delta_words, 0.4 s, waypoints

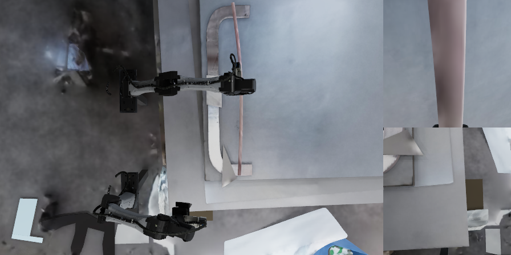R 45 1690 -366, 48 88 2, 0 2 -100, 92. L 290 1891 180, 36 93 1, 93 -36 2, 15. Camera 2000, 3 100 0, 100 -3 0

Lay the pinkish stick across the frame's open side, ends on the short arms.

R right 0 tipaway 0 open 1 L right 34 down 30 near 1 tipaway 1 tipright 1 close 15
